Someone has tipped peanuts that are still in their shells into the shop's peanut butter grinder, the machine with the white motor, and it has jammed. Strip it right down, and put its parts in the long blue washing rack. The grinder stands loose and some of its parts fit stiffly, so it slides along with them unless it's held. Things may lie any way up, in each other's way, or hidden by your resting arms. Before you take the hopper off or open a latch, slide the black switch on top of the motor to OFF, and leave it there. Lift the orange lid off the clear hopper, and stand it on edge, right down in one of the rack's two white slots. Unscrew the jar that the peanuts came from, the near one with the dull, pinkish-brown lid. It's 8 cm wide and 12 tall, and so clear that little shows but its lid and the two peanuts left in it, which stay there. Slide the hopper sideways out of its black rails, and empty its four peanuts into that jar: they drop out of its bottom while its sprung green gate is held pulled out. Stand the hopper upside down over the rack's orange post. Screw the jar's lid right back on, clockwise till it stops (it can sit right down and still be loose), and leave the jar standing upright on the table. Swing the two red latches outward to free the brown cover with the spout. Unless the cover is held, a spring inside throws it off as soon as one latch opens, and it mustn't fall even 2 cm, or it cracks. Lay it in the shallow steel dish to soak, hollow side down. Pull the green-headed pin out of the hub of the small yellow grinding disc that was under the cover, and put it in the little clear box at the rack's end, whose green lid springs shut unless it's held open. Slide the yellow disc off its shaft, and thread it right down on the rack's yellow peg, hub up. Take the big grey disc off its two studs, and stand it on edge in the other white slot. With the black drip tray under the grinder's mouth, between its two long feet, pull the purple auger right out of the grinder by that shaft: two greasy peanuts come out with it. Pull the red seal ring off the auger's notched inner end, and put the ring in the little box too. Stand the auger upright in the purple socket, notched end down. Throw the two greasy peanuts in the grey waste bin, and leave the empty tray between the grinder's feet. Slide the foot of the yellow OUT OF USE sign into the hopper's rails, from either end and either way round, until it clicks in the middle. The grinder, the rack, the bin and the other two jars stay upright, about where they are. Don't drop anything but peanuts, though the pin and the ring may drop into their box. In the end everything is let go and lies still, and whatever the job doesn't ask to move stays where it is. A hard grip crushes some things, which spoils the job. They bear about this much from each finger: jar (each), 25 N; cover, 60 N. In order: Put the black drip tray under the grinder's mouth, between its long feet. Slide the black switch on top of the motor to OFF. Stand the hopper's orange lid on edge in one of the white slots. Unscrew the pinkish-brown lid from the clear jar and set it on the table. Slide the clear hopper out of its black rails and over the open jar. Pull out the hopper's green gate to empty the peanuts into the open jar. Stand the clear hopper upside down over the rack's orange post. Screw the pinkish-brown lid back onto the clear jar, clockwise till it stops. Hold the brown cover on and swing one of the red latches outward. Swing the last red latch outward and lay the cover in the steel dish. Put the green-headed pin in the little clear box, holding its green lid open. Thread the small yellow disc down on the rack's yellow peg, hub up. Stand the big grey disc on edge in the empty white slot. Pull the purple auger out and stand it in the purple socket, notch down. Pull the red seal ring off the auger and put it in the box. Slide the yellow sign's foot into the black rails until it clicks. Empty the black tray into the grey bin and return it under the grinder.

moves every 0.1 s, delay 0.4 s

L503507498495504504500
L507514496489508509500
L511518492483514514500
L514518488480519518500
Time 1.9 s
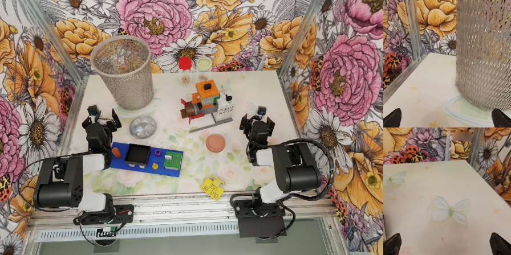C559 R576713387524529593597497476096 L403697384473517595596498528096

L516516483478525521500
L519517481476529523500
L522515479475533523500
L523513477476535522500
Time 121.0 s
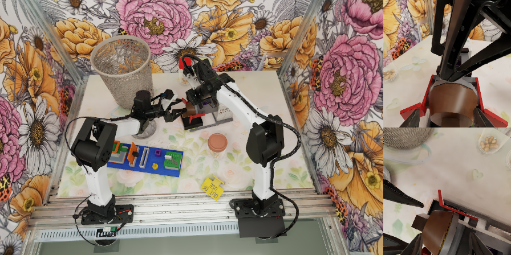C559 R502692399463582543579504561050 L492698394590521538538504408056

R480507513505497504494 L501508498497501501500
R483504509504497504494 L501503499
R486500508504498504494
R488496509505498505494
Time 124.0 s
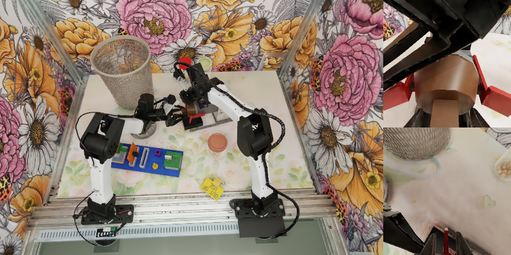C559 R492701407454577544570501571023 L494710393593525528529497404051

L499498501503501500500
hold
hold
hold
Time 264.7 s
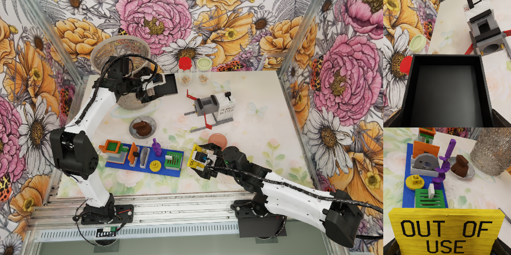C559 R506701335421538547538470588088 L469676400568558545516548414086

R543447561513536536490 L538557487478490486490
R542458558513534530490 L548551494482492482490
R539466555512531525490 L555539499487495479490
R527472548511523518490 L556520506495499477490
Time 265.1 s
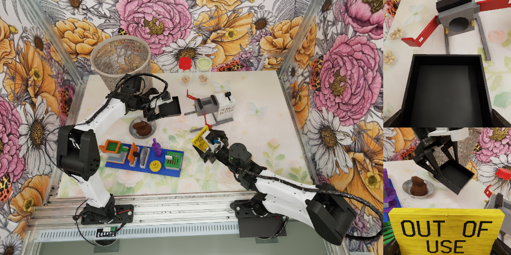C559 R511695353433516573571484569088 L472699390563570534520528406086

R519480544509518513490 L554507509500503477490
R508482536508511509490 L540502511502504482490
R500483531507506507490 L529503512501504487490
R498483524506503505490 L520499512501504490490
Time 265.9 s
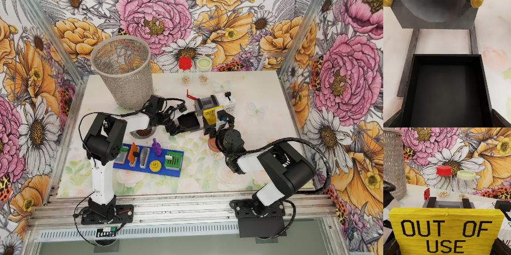C559 R523697382469504595595500531088 L493727391574562525531501405086

R498479505506500505490 L509488501501504494490
R498479506506500505490 L509488501502504494490
R498479506506500504490 L509489501502504494490
R498480505506501504490 L508491500501503495490
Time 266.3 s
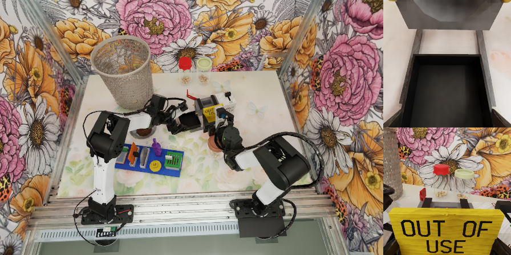C559 R523698384470505595595500530088 L493729393574562526532501405086

R498484503505500504490 L506494500500502496490
R499488501504500503490 L504497500
R499492500503500502490 L502500499
R499494500503500502490
R499496500
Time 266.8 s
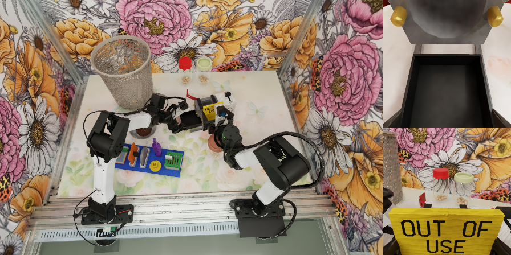C559 R523696386470502596596501530088 L495726393577559525530501405086

hold
hold
R500503500
R500503500
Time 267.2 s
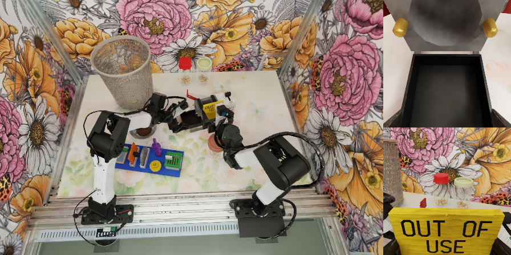C559 R523693386470498596595502530088 L496726393578557524529501404086

R501502500
hold
hold
hold
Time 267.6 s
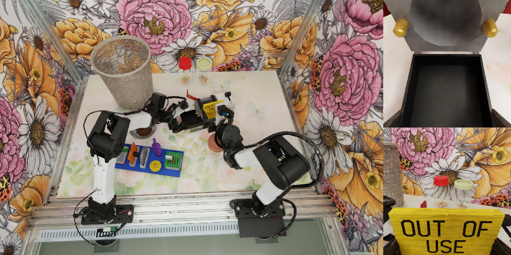C559 R523693386470498596595502530088 L496726393578557524529501404086

hold
L502505502
L506510503501499501490
L506514503
L505513503501500501490
L502506504
L501502504
L500503503
L500502503
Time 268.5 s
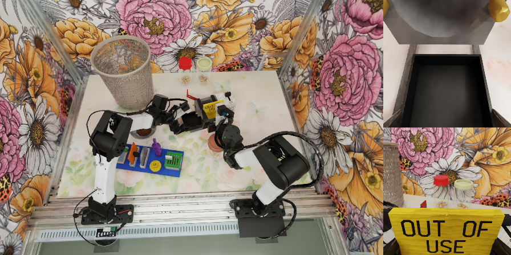C559 R523693386470498596595502530088 L497730393578558523528500404086

L500502502
L500502502
L499502502
L499503501
L499502501
L499503500
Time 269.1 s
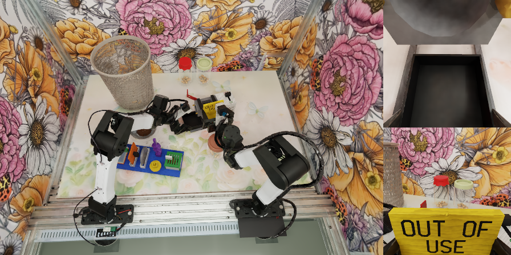C559 R523693386470498596595502530088 L498730393578557524528501404086

L499503500
L499502500
L499502500
L499502500
L499502500499499501514
L499502500499499501510
L499502500499499501508
hold
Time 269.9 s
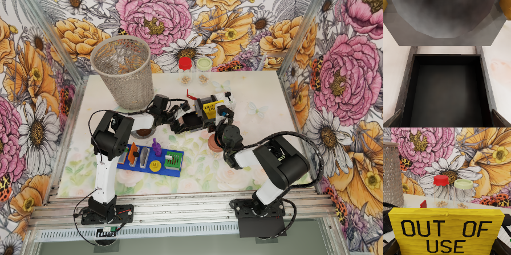C559 R523693386470498596595502530088 L498730394578557524529501404086

L501497498
L501497498
L497489497
L493482495498501499500
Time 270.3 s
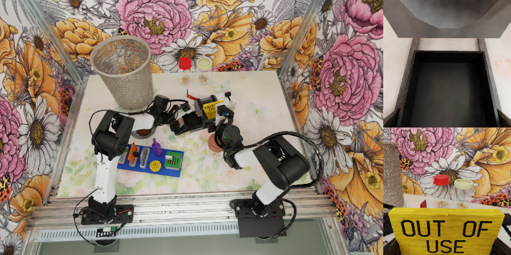C559 R523693386470498596595502530088 L497731394577559525530501405095

L493464497500501495500
L493447498501501490500
L500432502506502479491
L504426504509503471491
L507439503509503470482
L508450501509503473486
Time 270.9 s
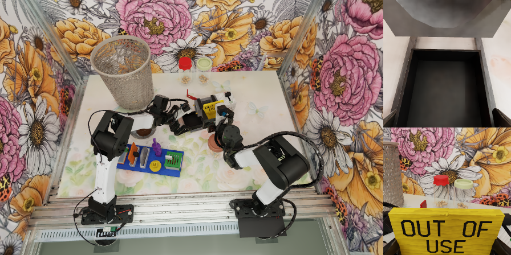C559 R523693386470498596595502530088 L497729393577559523529499404095

L509458500508502478492
L509465500508501482500
L509476499506500487500
L508486498504500491500
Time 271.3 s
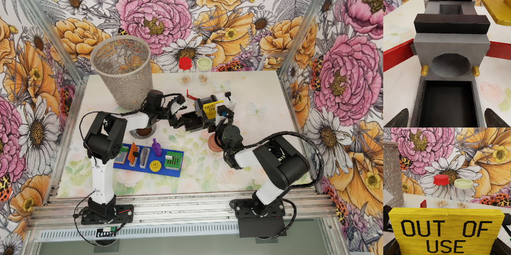C559 R523693386470498596595502530088 L498714394589538526529499404074

L506494496502501494500
L503498496501501497500
L500501497
L499501497
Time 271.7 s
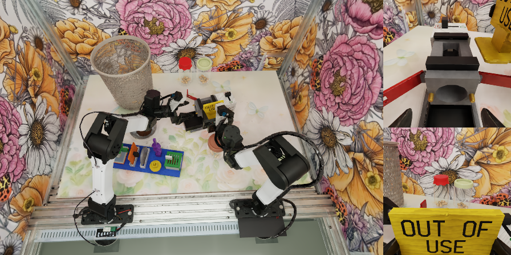C559 R523693386470498596595502530088 L500706396592524529530501405073

L499501497
L499501497
L499501498
hold
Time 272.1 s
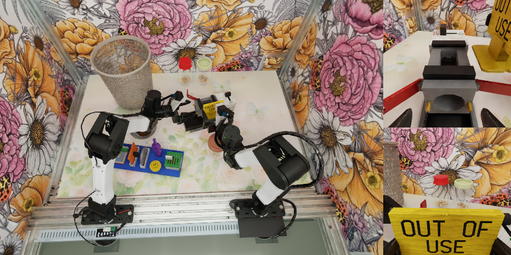C559 R523693386470498596595502530088 L501705396593523529530501404073

hold
hold
hold
hold
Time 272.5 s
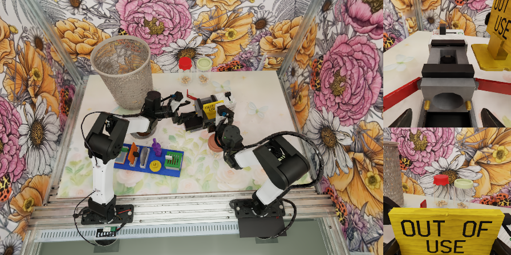C559 R523693386470498596595502530088 L501706395593522529530501405073

hold
R499500502 L505502502499499500500
R498501503499500499490 L511503505
R498501505 L517503507
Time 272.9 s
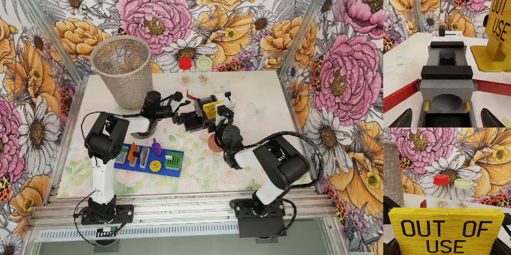C559 R523693386470498596595502530088 L501705395593521529529501404073

R497500506 L521500509
R497498506 L520494510
R497496506 L517492509503498499500
R497496506 L510492509502498499500
R498496506 L506493508502498499500
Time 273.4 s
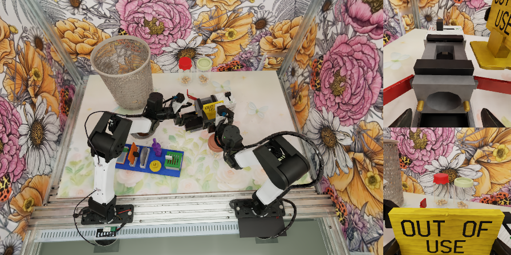C559 R523694386470499596596502530088 L504709395594523527528498404073

R498496505 L503492508502498499500
R498496505 L503491508503498499500
R498496504 L503490507503498499500
R499498503 L503491507503498499500
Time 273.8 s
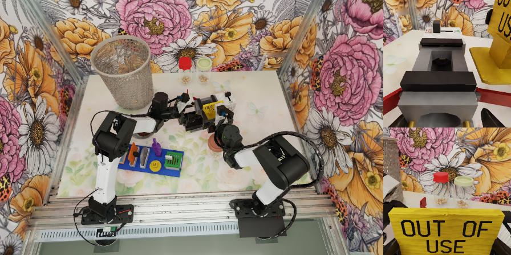C559 R523694386470500596596502530088 L508709396594522527528498404073

L502492506503498500500
L502495504
L501498501
hold
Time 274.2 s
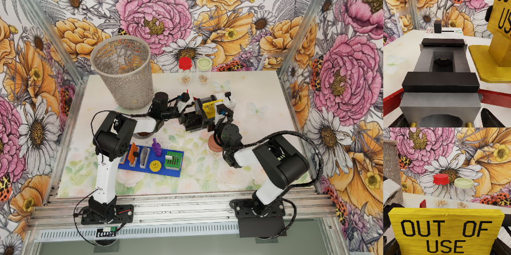C559 R522693387471499596596502529088 L509709396594522527528498404073

hold
hold
L500500499500501500492
L500500499500501500492
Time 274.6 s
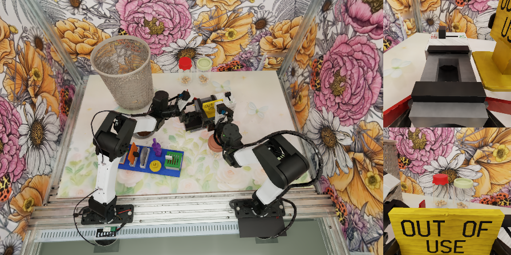C559 R522693388471499596596502529088 L509707398593521529530500405073

L500500499500501500484
L500500499500501500484
L500500499500500500484
L499500500500500500488
L499500500500500500492
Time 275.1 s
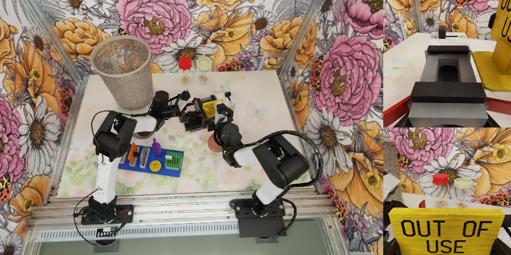C559 R522694388471499596596502529088 L509707398593521529530500405063

L499500500500500500492
L499500500500500500492
hold
hold
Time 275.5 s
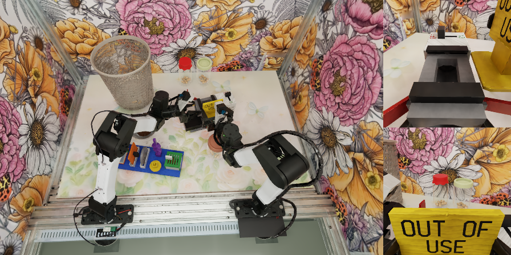C559 R522694388471499596596502529088 L509707397593521529529500404056

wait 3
R499499502
R498499504
R497500506
R498502507501500500490
R499503506
R499502505
R499502505
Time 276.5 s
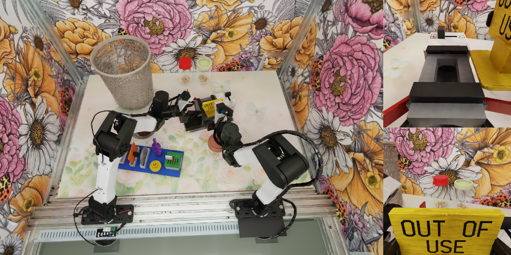C559 R522693388471499596596502529088 L509707397593521529530500404056

R500502504
R500502504
R500502504
R500502504
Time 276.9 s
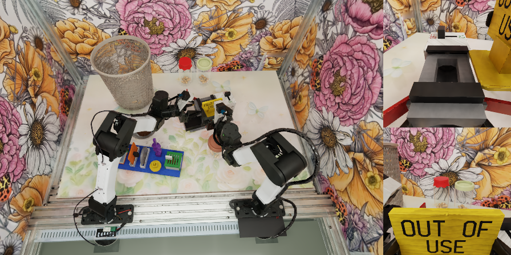C559 R522693389470497595595502530088 L509707398593521529530500405056

R500502504
R500502504
R500502504
R500502504
R500502504
R500502504
R499503505
R499505506
R499504505
R499504505
R499504505
R499504505 L501500498
R500504505
R499504505
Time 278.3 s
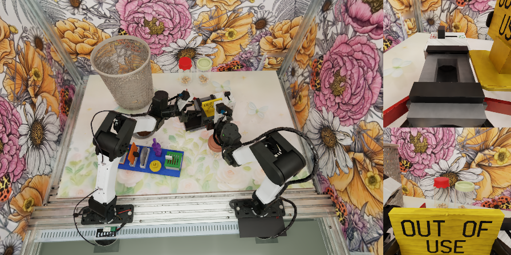C559 R521693389470496595595502530088 L509707398593521530530500405056

R499504505
R500504505
R500504505
R499504505
R499504505
R499504505
R500504505
R499504505498500499490
R499504506
R499504506
R499504505
R499504505497501499490
R499504505
R499504505
R499504505
R499504505
R499504505
R499504505
R499504505
R499504505
R499504505
R499504505
R499505506
R499506506
R499506506
R499506506
R499506506
R499506506
R499506506
R499506506
R499506506
R499506506
R499506506
R499506506
R499506506
R499506506
R500506506
R499505506
R499503506
R499503506
R499503506
R500504506
R500504506
R499504505
R499503505
R500503506
R500504506
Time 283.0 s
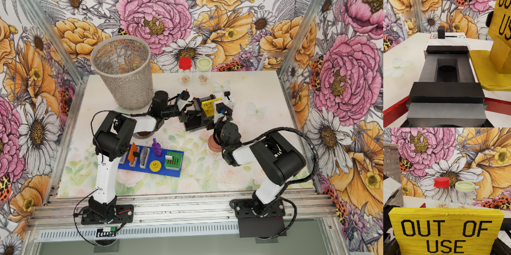C559 R521693389470496595595502530088 L509707398593521530531500405056

R499504505
R500504505
R500504505
R499504505
R500504506
R500503504497501499490
R500503503497501498490
R500502502497501499490
R500501500
R500503500
R500505500
R500504500
R500503499
hold
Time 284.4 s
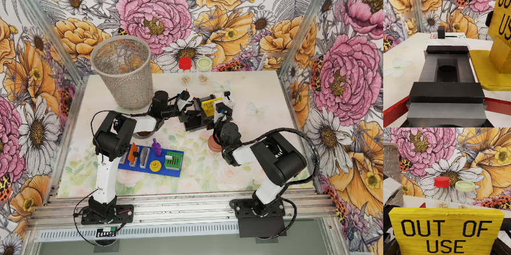C559 R521693389470498595595502530088 L509707398593521530531500405056

hold
hold
R500500501500500500490
R500500503
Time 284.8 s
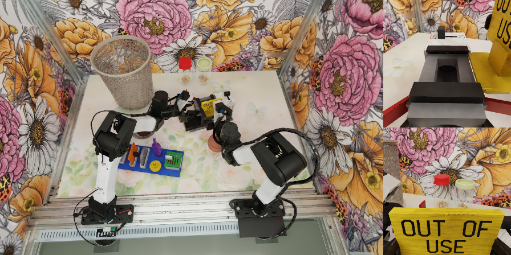C559 R521694389470499595595502530088 L509707398593521530531500405056

R500500504
R499501505
R500502503
R500501502
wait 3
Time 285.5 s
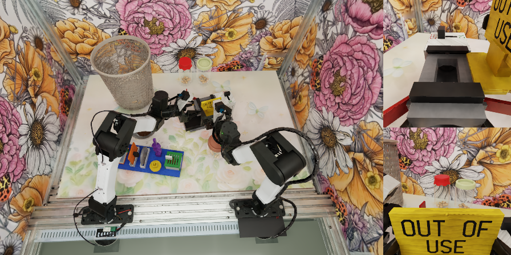C559 R521694390470499595595502530088 L509707398593521530531500405056

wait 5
R499502504
R498503508501499500490
R497503511
R497503512
R497503511
R497503511
